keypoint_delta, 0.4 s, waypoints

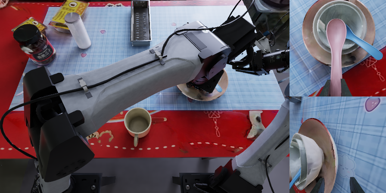R 350 506 366, -68 69 25, 73 65 18, 38. L 154 418 263, 23 89 38, 85 1 -53, 15. Camera 578, -1 90 44, 100 1 0

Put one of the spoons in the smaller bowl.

R500500500496497499503503500 L514515510488499511514499495
